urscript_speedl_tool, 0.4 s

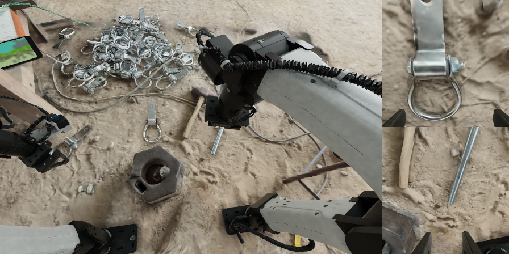R 107 385 213, 3 99 12, 99 -1 -12, 32. L -405 511 159, 12 98 15, 81 -1 -58, 88. Camera 570, 5 89 46, 100 -6 0

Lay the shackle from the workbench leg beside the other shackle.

speedl(in_tool([0.000, 0.000, 0.000, 0.00, 0.00, 0.00]), a=5) # right
rq_move(169) # right
speedl(in_tool([-0.004, -0.003, 0.013, 0.00, 0.00, 0.00]), a=5) # left
rq_move(14) # left
